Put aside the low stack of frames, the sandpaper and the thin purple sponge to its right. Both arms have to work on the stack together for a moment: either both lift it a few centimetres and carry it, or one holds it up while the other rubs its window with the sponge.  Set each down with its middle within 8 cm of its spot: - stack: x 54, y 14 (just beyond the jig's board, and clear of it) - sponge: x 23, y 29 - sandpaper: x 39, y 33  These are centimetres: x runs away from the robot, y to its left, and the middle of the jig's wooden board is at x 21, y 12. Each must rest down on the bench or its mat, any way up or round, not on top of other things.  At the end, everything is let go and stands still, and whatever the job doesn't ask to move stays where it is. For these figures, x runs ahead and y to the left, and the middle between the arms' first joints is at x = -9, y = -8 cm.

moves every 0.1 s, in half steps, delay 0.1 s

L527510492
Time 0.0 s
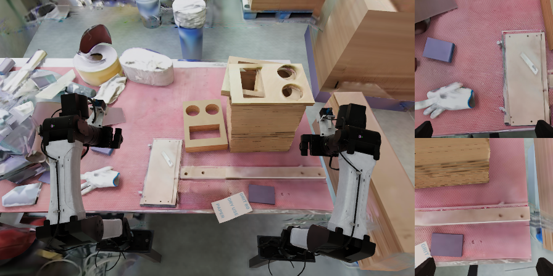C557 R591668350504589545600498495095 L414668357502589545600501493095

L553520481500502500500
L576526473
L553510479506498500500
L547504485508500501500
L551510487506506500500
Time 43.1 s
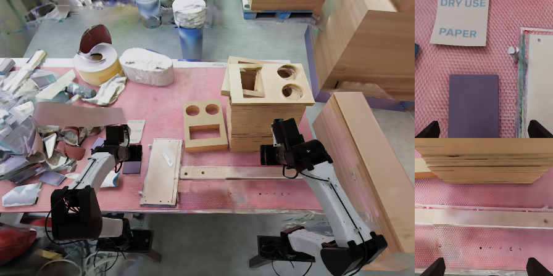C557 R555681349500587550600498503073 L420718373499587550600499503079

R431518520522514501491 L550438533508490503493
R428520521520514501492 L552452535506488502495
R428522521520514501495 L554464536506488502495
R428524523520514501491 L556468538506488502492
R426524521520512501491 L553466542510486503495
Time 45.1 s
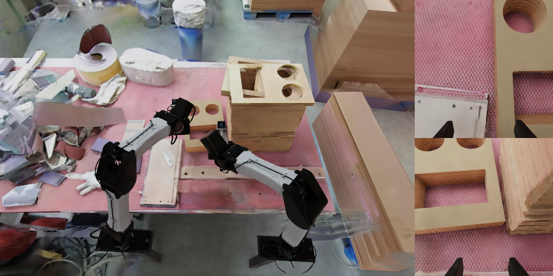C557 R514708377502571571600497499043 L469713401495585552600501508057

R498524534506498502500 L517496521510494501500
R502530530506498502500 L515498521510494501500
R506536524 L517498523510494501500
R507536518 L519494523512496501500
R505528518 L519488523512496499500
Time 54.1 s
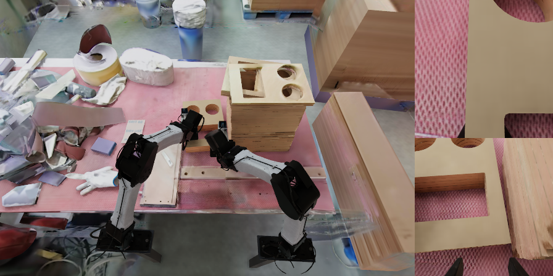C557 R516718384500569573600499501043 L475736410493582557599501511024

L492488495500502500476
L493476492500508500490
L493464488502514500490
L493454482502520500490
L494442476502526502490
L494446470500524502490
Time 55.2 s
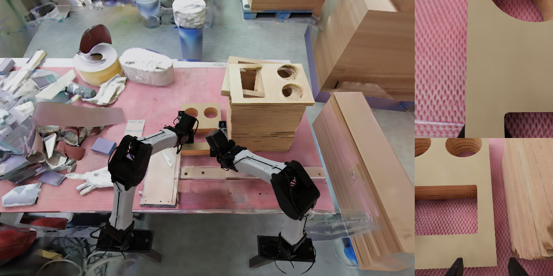C557 R516718384500569573600499501043 L471736405498581558600500503024

L503458446498516502490
L500458444498514502490
L498462440498512502490
L494466435494512502490
L490472431492510501490
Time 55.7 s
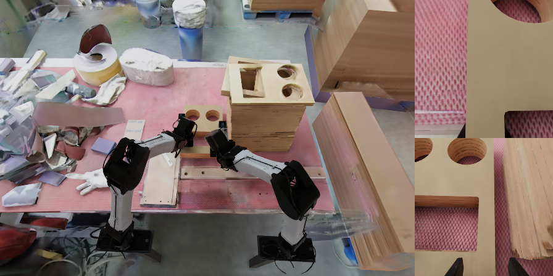C557 R516718384500569573600499501043 L472735400502580560600499497024

L488476435492510501490
L490476445494510504490
L489476449494510504490
L489478453494510506490
L489478459494510506490
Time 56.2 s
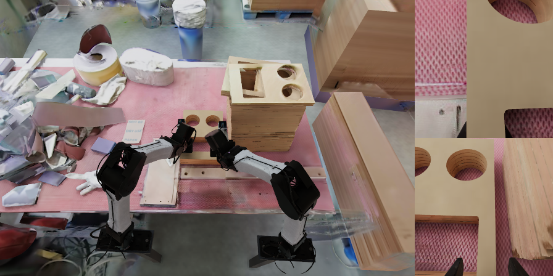C557 R516718384500569573600499501043 L472735394504580559600498496024

L500500500500500500490
L500500500
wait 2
R503512510500502498500
R507526520500504498500
R508538529
R508540533500504500500
R502534528
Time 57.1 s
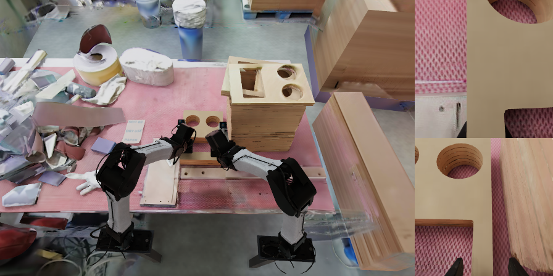C557 R518724387504570571600497498043 L472735393504580559600498496024

R497526522
R495522520
R497514514
R501516512
R503516510
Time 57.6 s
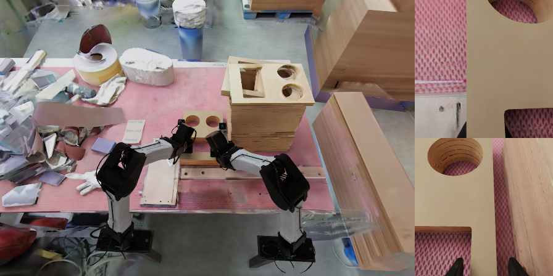C557 R517728389503569572600498498043 L472735393504581559600498496024

R503520508
R503522508
R505522508
R505518508
R506514506
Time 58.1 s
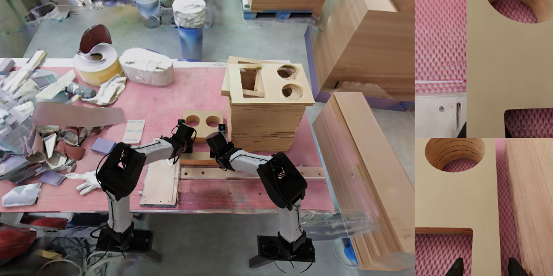C557 R516731390502569573600499499043 L472735393504581559600499496024

R508512505
R510512503
R510512503
R510512503
R510512503
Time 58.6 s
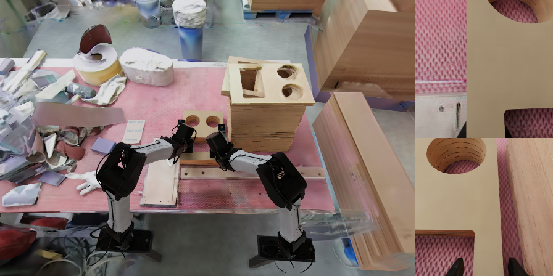C557 R516731391501568573600499499043 L472735393504581559600499496024

R510512503
R510512503
R510512503
R510512501
R510512501
R510510501
R510510499
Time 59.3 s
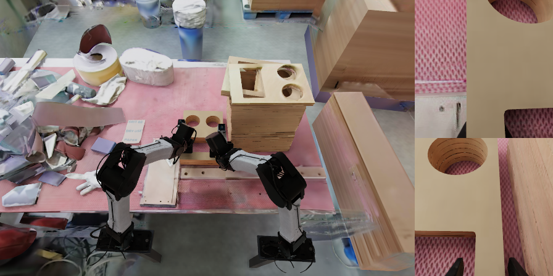C557 R516731391501568573600500499043 L472735393504581559600499496024

R514516499
R516522499
R516522499498502496460
R516522497496502496460
R512518493494502494478
R513516489494500494478
